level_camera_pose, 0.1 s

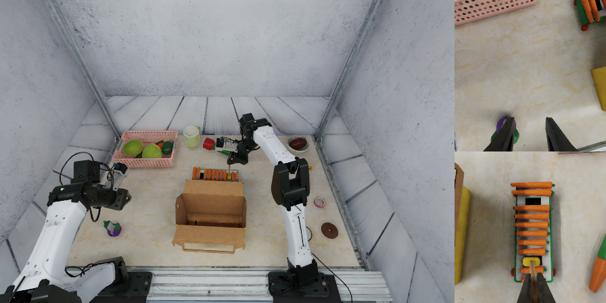R 14 725 581, -55 84 0, 3 2 100, 6. L -367 687 385, 13 87 48, 97 0 -25, 34. Camera 875, 0 75 66, 100 -1 0
R504681395445584500503502600006 L408672346513587548597500475034

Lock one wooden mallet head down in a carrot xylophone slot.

R504679396445584501503501600000 L408672346513587548597500475035
